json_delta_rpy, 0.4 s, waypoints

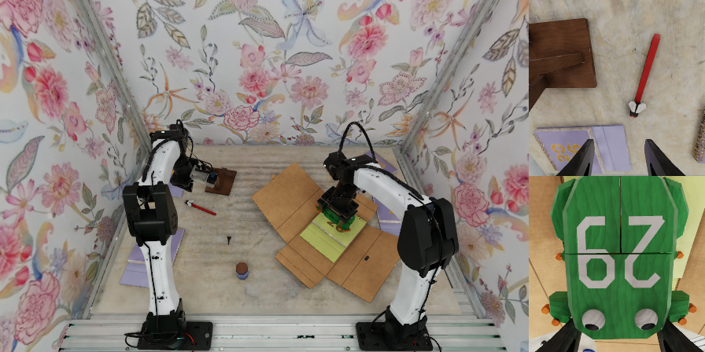R 335 -167 104, -1 8 -100, -71 -70 -5, 64. L 458 321 113, 12 -6 -99, -96 23 -13, 45. Camera -136 65 878, 64 -1 -77, 0 -100 1

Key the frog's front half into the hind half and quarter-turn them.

{"right": {"position": {"x": -12.9, "y": -0.8, "z": -4.0}, "rotation": {"roll": -1.4, "pitch": 2.9, "yaw": 1.4}, "grip": 0.26}, "left": {"position": {"x": -6.6, "y": 27.7, "z": -44.8}, "rotation": {"roll": 7.7, "pitch": 5.2, "yaw": -3.3}, "grip": 0.49}}
